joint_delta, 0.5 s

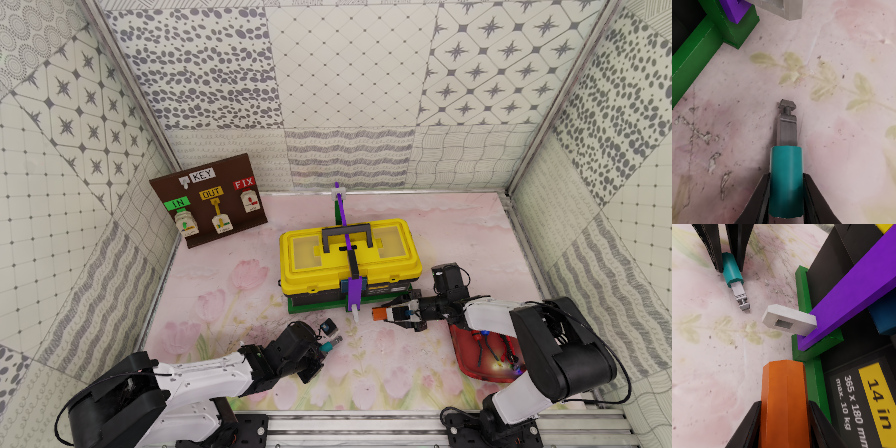R joints 16 92 33 5 -52 -77, 259 -91 57, 13 85 -50, 90 11 42, 34. L joints -53 70 18 0 -4 1, 171 87 23, 40 -47 -79, -79 -62 -4, 23. Camera -107 29 895, 62 2 -78, 0 -100 -2

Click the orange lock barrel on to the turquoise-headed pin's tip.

R500500500500500500466 L670586563435812569477
